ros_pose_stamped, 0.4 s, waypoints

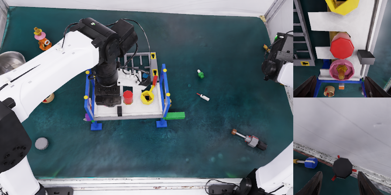R 411 -538 104, 32 -81 -50, -94 -35 -3, 61. L 293 96 137, 2 -1 -100, -100 -4 -2, 75. Camera -14 21 724, 44 -5 -90, -2 -100 5
right_pose: {position: {x: 0.4106, y: -0.5381, z: 0.1041}, orientation: {x: 0.708, y: -0.499, z: 0.417, w: 0.275}}
right_gripper: {position: 0.0607}
left_pose: {position: {x: 0.2929, y: 0.0958, z: 0.1370}, orientation: {x: -0.720, y: 0.694, z: -0.010, w: 0.003}}
left_gripper: {position: 0.0753}

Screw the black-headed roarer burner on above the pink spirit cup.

right_pose: {position: {x: 0.3969, y: -0.5234, z: 0.1115}, orientation: {x: 0.707, y: -0.501, z: 0.409, w: 0.286}}
right_gripper: {position: 0.0610}
left_pose: {position: {x: 0.2927, y: 0.0961, z: 0.1370}, orientation: {x: -0.720, y: 0.694, z: -0.009, w: 0.004}}
left_gripper: {position: 0.0761}
